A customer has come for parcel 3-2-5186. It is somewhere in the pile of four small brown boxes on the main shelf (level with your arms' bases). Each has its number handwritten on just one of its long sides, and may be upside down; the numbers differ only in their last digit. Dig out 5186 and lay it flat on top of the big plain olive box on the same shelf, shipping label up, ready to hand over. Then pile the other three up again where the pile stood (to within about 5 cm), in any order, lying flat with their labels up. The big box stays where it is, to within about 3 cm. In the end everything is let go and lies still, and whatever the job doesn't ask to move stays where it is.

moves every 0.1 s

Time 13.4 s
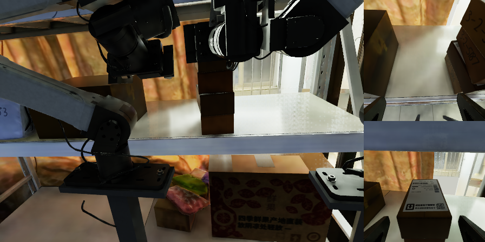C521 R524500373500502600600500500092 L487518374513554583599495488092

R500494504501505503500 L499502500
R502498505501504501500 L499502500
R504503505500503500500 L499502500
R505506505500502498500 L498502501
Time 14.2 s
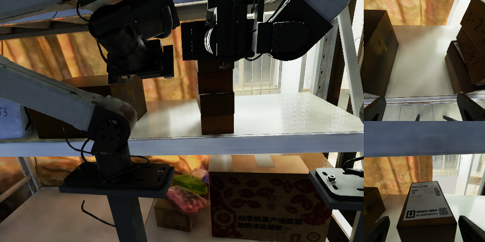C521 R524500376504501600600504496092 L487518374513554583599495488092

R503514506499499496500 L498502501
R503515507499499496500 L498502501
R503516507499499496500 L499502500
R503515505500498497500 L499502500
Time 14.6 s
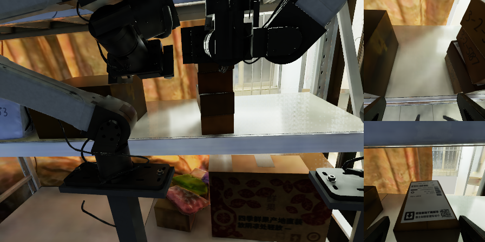C521 R524501379504502600600503496092 L487518374513554583599495488092

R503514505500498497500 L499502500
R503515505499499496500 L498502501
R503516506499499495500 L498502501
R503515506499499496500 L499502500
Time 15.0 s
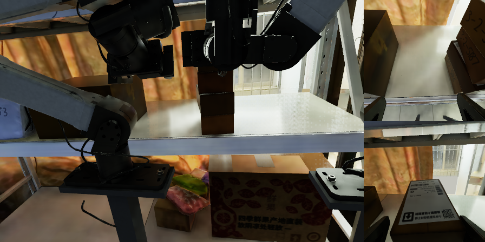C521 R524503380504501600600504496092 L487518374513554583599495488092

R504514505499499496500 L499502500
R504513504499499496500 L499502500
R504514505499499497500 L498502501
R504515506499499497500 L498502501
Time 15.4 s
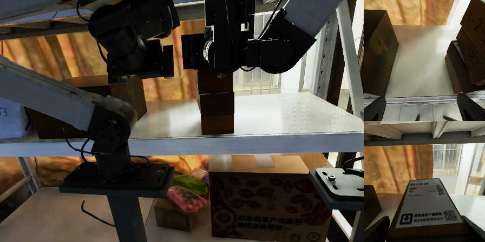C521 R524505383504502600600503496092 L487518374513554583599495488092

R504516506499499497500 L499502500
R504514504499499497500 L499502500
R504514504499499497500 L499502500
R504514505499499497500 L498502501
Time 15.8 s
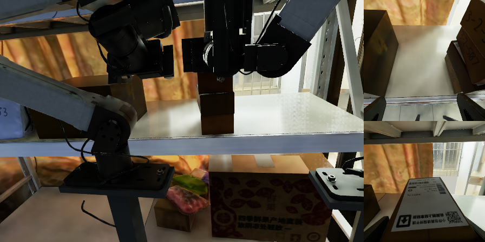C521 R524506384504502600600503496092 L487518374513554583599495488092

R504515506499499497500 L498502501
R504516506499499497500 L499502500
R504514504499498497500 L499502500
R504513502499498497460 L499502500
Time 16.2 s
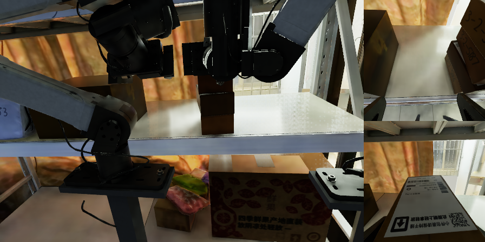C521 R524508387504502600600502496087 L487518374513554583599495488092

R504510500499498497460 L498502501
R504510499499499497460 L498502501
R504510499499499497460 L499502500
R504510499499499497460 L499502500
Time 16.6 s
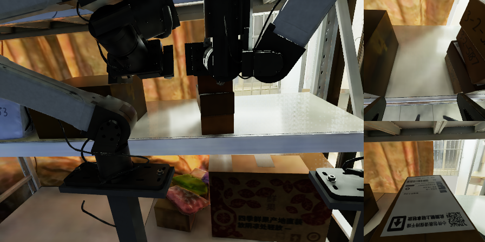C521 R524508387504502600600502496082 L487518374513554583599495488092

R504509499499499497490 L499502500
R504509499499499497490 L498502501
R504509499499499497490 L498502501
R504509499499499497490 L499502500
R504509499499499497490 L499502500
R504509499499499497490 L499502500
R503508499499500497490 L498502501
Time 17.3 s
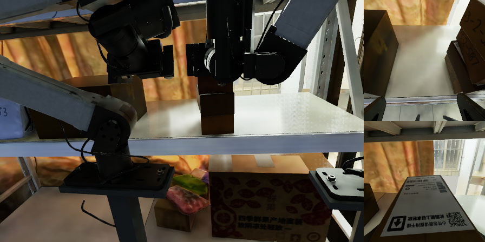C521 R524509387503501600600503497082 L487518374513554583599495488092

R503507499499500497490 L498502501
R502507499499500497490 L499502500
R502507499499500496490 L499502500
R502507499499500496490 L499502500
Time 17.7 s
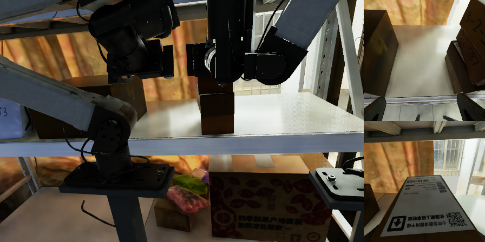C521 R524509387503501600600503497082 L487518374513554583599495488092

R502507499499500496490 L498502501
R502507499499500496490 L498502501
R502507500499500496490 L499502500
R502507500499500496490 L499502500
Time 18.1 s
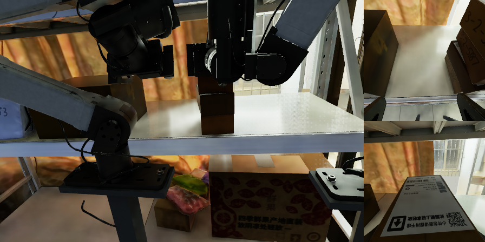C521 R524509387502501600600504497082 L487518374513554583599495488092

R502507499499500496490 L499502500
R502507499499500496490 L498502501
R502507500498501496490 L498502501
R502507500498501496490 L499502500
R502506500499501496490 L499502500
R500500500500500500490 L499502500
R500500500 L498502501
L498502501
L499502500
R500489491500501501490 L499502500
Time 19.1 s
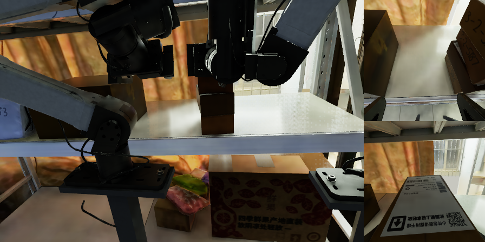C521 R524509386502501600600504498082 L487518374513554583599495488092

R499478483501502503490 L499502500
R507473479502503504490 L498502501
R515473478502504503490 L498502501
R531474482501506503490 L499502500
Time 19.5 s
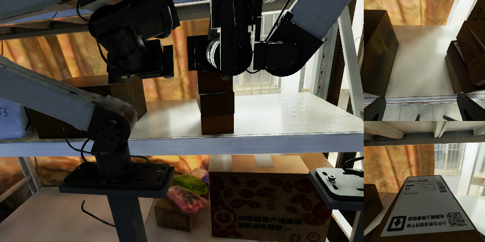C521 R526505381501501600600503499082 L487518374513554583599495488092

R542479485501507501490 L499502500
R541482488501508503490 L499502500
R542487490501508503490 L498502501
R545493491500508502490 L498502501
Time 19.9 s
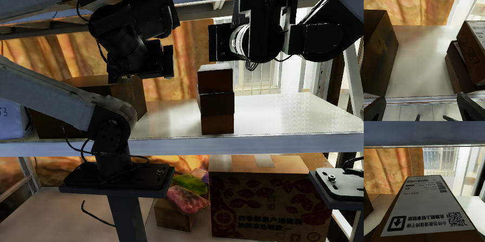C521 R538501378506502600600501494082 L487518374513554583599495488092

R549495491500508503490 L499502500
R536493495501507505490 L499502500
R530500495500505506490 L513500497498501498500
R528510495498502503490 L528497494495501494500
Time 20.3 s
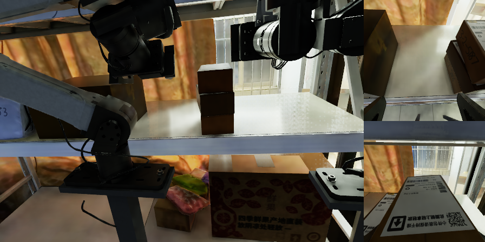C521 R549503376510504599599497490082 L489518374513555583599495487092

R525508495499501505490 L529496494495501493500
R518510497499498508490 L532497493493501494500
R512518498496495506490 L536499491493501496500
R511526498494493505490 L542501490491501499500
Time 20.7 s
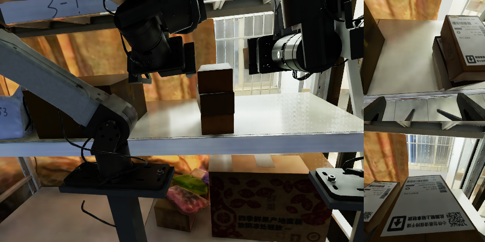C521 R556510375509509599599494492082 L500519372516559579599493485092

R506516499497494508490 L531501492493500499500
R502511503496493509490 L532501491493500498500
R500512506494492506490 L536501491493500498500
R500514508492490506490 L544501489492501498500
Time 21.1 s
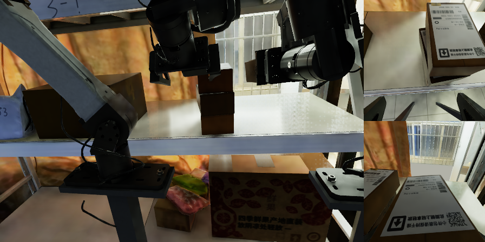C521 R559517376503518598600496498082 L511521370515565574599495485092

R496509505494491506490 L533501491493501498500
R496501510494488505490 L533501495494501499500
R498494515494486505490 L536499499494500500500
R497490513496487504490 L531499500495501501500
